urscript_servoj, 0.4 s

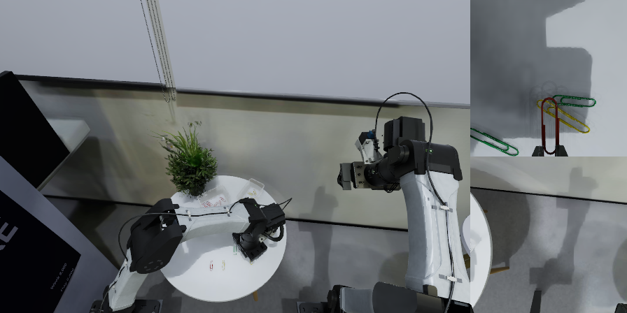R joints -12 76 98 -84 -6 -11, 270 -352 312, 49 -1 -87, 0 -100 1, 92. L joints -65 122 94 -62 0 -11, 175 -59 38, -1 -1 -100, -81 -59 1, 9. Camera -123 -11 806, 70 0 -72, 1 -100 1
servoj([-0.2166, 1.3217, 1.7135, -1.4633, -0.0968, -0.1927]) # right
rq_move(0) # right
servoj([-1.1291, 2.1351, 1.6489, -1.0801, 0.0071, -0.1846]) # left
rq_move(229) # left

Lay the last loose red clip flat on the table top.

servoj([-1.1352, 2.0987, 1.6842, -1.0909, -0.0096, -0.1939]) # left
rq_move(243) # left
